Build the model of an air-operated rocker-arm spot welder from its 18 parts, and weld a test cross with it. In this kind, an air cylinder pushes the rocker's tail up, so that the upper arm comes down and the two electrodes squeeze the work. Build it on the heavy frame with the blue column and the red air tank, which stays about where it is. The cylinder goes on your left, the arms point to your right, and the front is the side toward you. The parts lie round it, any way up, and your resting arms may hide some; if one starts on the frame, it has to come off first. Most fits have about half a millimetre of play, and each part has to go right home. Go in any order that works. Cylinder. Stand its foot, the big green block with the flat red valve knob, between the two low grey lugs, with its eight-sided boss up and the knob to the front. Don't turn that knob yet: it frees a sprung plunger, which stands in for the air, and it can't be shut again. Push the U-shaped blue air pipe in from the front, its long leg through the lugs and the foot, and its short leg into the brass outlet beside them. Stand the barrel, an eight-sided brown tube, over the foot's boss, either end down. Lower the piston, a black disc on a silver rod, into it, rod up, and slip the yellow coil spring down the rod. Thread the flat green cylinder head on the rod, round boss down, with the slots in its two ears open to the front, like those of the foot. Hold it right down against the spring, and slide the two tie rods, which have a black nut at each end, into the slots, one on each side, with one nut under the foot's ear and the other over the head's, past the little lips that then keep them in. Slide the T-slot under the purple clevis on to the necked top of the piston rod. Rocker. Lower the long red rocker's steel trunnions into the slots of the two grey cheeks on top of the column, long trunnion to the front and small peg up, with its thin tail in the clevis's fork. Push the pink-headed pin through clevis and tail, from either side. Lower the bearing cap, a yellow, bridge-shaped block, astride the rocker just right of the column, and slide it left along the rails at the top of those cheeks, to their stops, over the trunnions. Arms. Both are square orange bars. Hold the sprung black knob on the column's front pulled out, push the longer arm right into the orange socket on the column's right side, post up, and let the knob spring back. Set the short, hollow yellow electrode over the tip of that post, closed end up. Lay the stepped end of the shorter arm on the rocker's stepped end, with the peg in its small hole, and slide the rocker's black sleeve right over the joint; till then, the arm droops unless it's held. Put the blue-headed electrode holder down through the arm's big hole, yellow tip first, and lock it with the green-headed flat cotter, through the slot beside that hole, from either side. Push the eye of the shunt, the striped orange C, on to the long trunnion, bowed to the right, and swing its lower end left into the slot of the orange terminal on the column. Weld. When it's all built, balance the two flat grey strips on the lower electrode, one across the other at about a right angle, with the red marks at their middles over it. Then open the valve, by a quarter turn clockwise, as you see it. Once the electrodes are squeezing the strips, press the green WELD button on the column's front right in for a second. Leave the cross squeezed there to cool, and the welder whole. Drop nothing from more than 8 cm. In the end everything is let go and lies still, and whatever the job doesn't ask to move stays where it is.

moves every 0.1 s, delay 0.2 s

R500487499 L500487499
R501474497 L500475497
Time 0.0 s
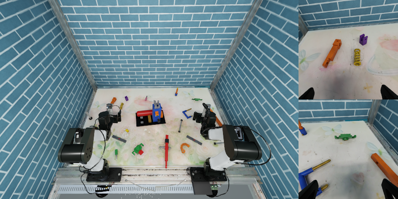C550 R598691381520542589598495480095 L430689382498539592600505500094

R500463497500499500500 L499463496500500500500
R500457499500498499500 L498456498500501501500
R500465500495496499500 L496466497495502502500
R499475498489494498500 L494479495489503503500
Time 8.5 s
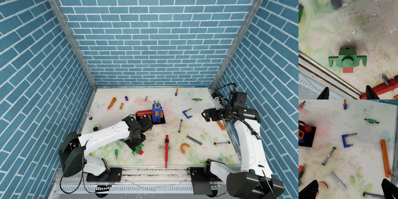C550 R588650354485579559597501523095 L479685317500600500567500574052

L500508501
L500516501
L500522502500499499500
L503523504
L506514506502499497500
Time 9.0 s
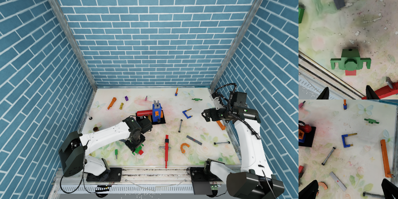C550 R588650354485579559597501523095 L477690315498600498567503574052

L507512507503499496500
L507511507503499496500
L505513505502499497500
L505509505502499497500
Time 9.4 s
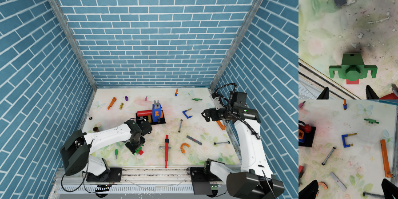C550 R588650354485579559597501523095 L477694315498600498567503574052

L506507506502499497500
L506507506502499497500
L505508505
L504509504
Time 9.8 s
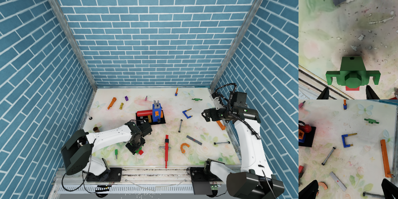C550 R588650354485579559597501523095 L478698316499600499567502574052

L504508504
L504505505
L504502505
L504501505
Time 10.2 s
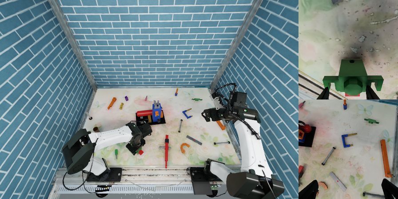C550 R588650354485579559597501523095 L478700316499600499567502574052

L503500504
L503500503
L503500503
L502500503
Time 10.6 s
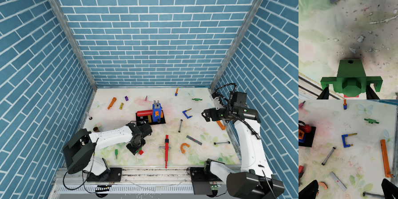C550 R588650354485579559597501523095 L478700316499600499567501574052

L501500502
hold
hold
L500500501500500500460
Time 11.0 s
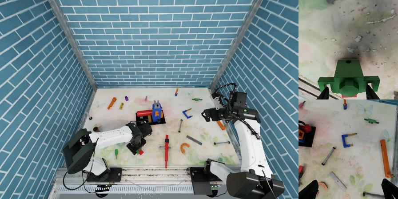C550 R588650354485579559597501523095 L479700316500600500567500574052

L500500500500500500460
L500500500500500500467
L500500500500500500475
L500500500500500500475
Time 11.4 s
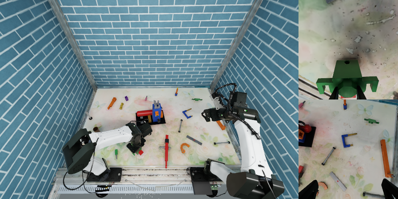C550 R588650354485579559597501523095 L479700317500600500567500574025

L500500500500500500475
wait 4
L497497498499500501490
L495495496498500503490
L494491495498501503490
L494486495498501503490
L496481497498504502490
L499476500499507501490
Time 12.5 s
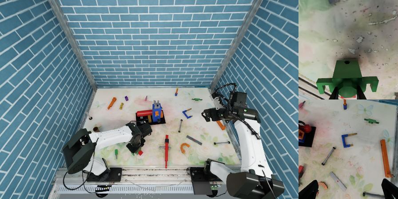C550 R588650354485579559597501523095 L478700316499600499567502574025

L507472513499513499490
L511470524499518499490
L511477522499517499490
L510484524499519500490
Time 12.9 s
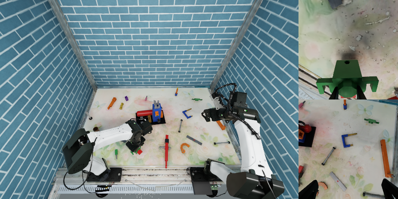C550 R588650354485579559597501523095 L478695318498600498571503570025

L508488526498520501490
L511486533498520500490
L512486538499520498490
L510487538499521498490
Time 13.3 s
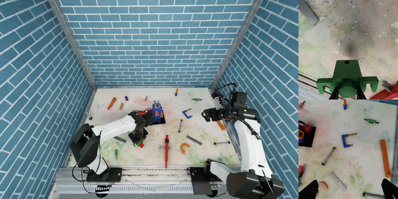C550 R588650354485579559597501523095 L482690330498600498582503558025

L508489535499520499490
L506490537499521499490
L504492538499522499490
L503492537499520499490
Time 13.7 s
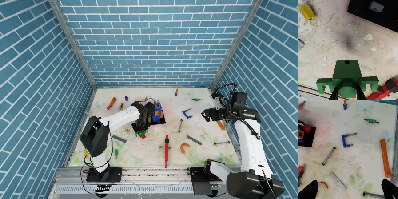C550 R588650354485579559597501523095 L485688343499600498590502544025

L501494537499520498490
L499495538499521498490
L498496537499520498490
L498498536501517498490
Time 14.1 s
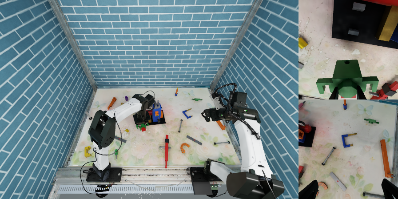C550 R588650354485579559597501523095 L485688355499600498595502531025

L500499530501515498490
L500499525502512498490
L501498522502510497490
L501497518502508497490
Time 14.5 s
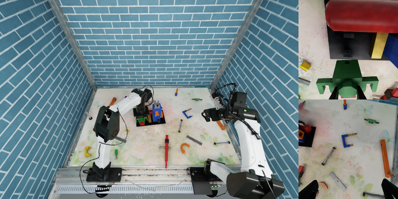C550 R588650354485579559597501523095 L484689366500600498598501518025

L503496517502507497490
L504495513502506498490
L504498509502503498490
L502500506
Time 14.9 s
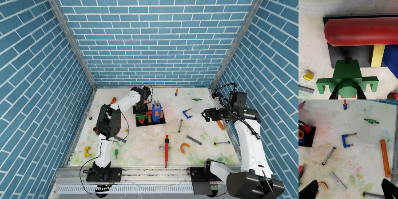C550 R588650354485579559597501523095 L483690372500600499599500512025

L501502506501500498490
L501505507501499499490
L501507506500498499490
L503506505
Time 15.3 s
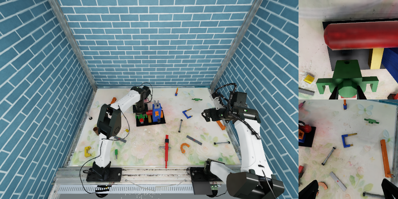C550 R588650354485579559597501523095 L482690373501600500599499512025

L503503504
L504499504
L504498504
L504498504
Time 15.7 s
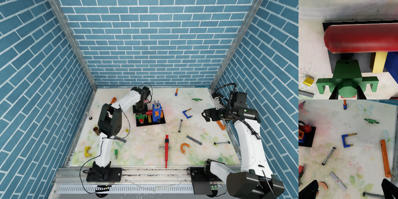C550 R588650354485579559597501523095 L482692374500600499599500513025

L504498504
L503498504
L503498503
L502497503
L502497502
L501498502
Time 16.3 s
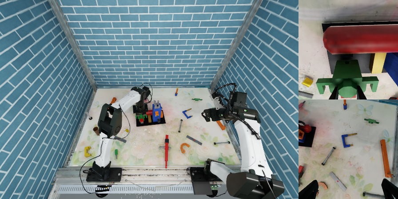C550 R588650354485579559597501523095 L482692374501600499599500513025

hold
hold
hold
L500502499
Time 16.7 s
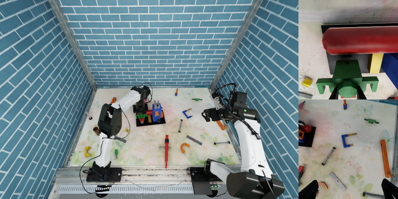C550 R588650354485579559597501523095 L483692375501600500599499513025

L500503498
L501504497500501500490
L501506496
L500506495
L499505494
L500503495
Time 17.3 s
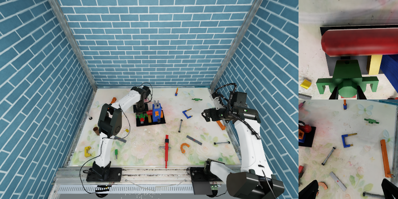C550 R588650354485579559597501523095 L483692375502600501599498513025

L500503495
L500502494
L499502494
L499502495
L499499497
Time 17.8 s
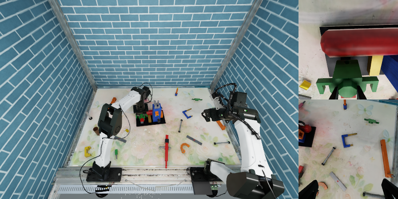C550 R588650354485579559597501523095 L483693375502600501599498513025

L501497499
L500497500
L500497500
L500497500
L500497500
L500497500
L500497500
L500497500
L500496501
L500496501
L501496501
L501497500
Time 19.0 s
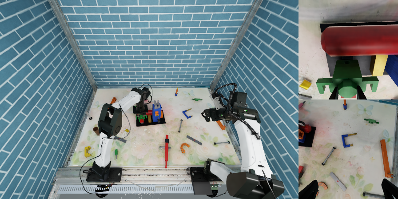C550 R588650354485579559597501523095 L482694374501600499599499513025

L501498500
hold
hold
hold
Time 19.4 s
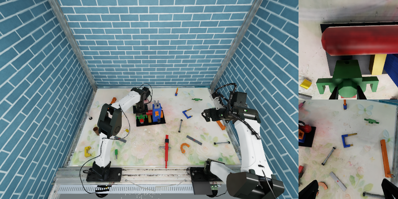C550 R588650354485579559597501523095 L482693374501600500599499513025

L500501500
L500503500
L500504500
L500506500
L500507500
L500508500
L500507500
L500507499
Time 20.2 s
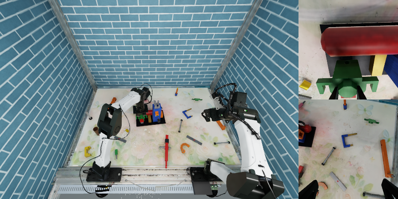C550 R588650354485579559597501523095 L483694374501600500599499513025

L500506499
L500505499
L500504499
L500504499
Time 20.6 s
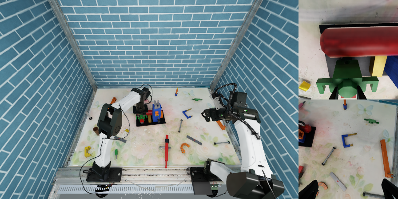C550 R588650354485579559597501523095 L483695374502600501599498513025

L499504499
L500503500
L500503500
L500502500
L500502500
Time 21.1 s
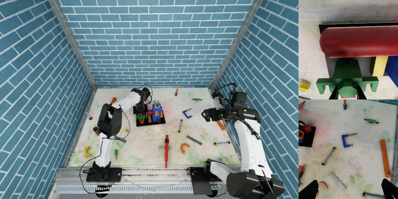C550 R588650354485579559597501523095 L483695374501600500599499513025

L500502500
hold
L500502500
L500502500
L500502500
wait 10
L500501500
L500503500
L500504500
L500506500
L500507500
L499508499
L499509499
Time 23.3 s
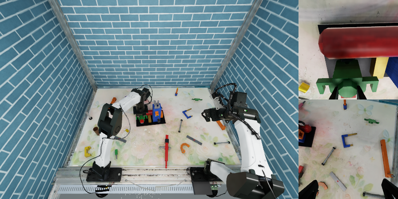C550 R588650354485579559597501523095 L483696374502600500599498513025

L499509499
L500508500
L500508500
L499510499
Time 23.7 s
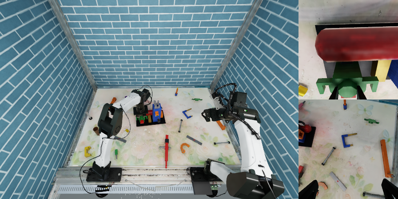C550 R588650354485579559597501523095 L483698374502600500599498513025

L499512498
L500500500
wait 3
L501500501501500500524
L501500501501500500524
L501500501501500500521
hold
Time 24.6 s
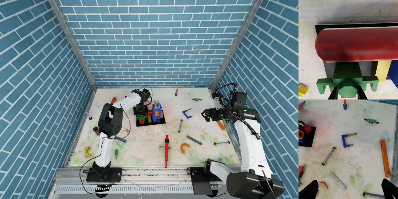C550 R588650354485579559597501523095 L483698375502600500599498513047

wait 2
L499497500
L498495500
L498492500
L498490500
L498481500
L497474499
L497469498
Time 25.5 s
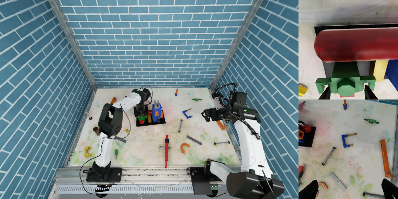C550 R588650354485579559597501523095 L483697375502600501599498513048

L496468496
L495477495
L495485494
L495492494
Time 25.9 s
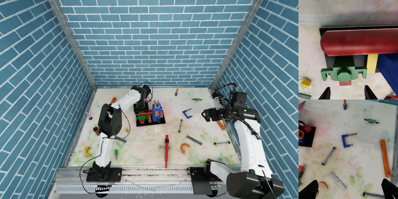C550 R588650354485579559597501523095 L484689376503600502599497513048

L496493496
L497493497
L497493498
L498493500
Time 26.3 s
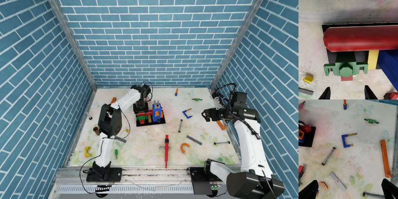C550 R588650354485579559597501523095 L483688375501600500599499513048

L499493501
L499493502
L499493502
L499494501
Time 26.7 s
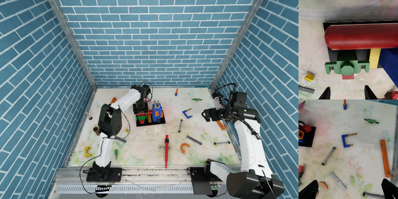C550 R588650354485579559597501523095 L483688374501600499599499513048

L500496501
L500498501
hold
hold
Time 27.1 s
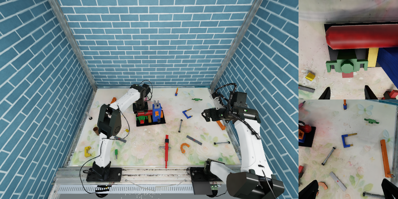C550 R588650354485579559597501523095 L483686374502600501599498513048

hold
R504504504497507501500 L496495503502504496500
R508507507494514502500 L491488506504508493500
R509509509493517503500 L481479506507510491500
R507507510494516502500 L472474506508509491500
R505503509496514502500 L472475504508509491500
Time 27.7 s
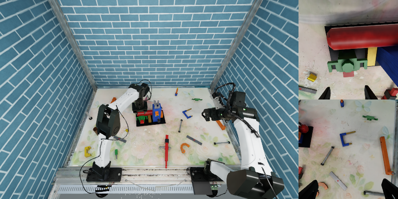C550 R590652355488582557598503517095 L481684375504600503599496509048

R504502509497513501500 L473477502508509492500
R504502510498512501500 L473480500508510493500
R504503509498511501500 L474483498508509494500
R504505512496514502500 L473481497510509494500
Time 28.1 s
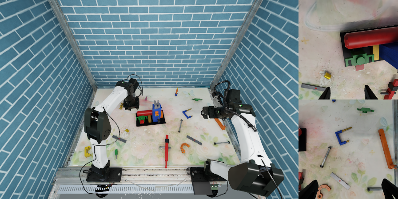C550 R590655357493585552600505505095 L470674376511599512599488503048

R503508515495517502500 L473481496511510494500
R502510516495518501500 L474481496512510495500
R502512516495519501500 L473481495513510496500
R502512516495521500500 L474482494514510496500
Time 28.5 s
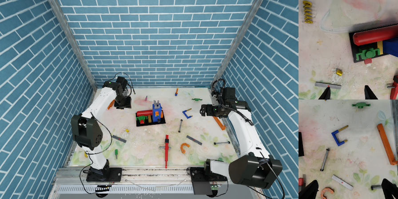C550 R590658360497588547600507493095 L458666374516597520599485497048

R502510517496521499500 L475484493514510497500
R501511517496521498500 L475484492515511498500
R502512516497522498500 L475483491517511500500
R502512515498522497500 L476485491517511500500
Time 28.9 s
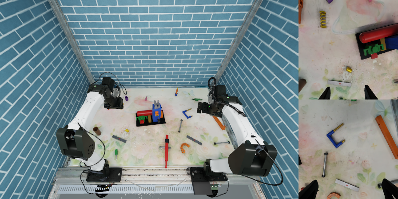C550 R589664364503592540597507477095 L447659369519593531598484489048

R501514515498523496500 L477485488518511502500
R499514516499523495500 L477485487519511504500
R500513516500522495500 L481488489518511504500
R499514515501522494500 L480491487516507504500
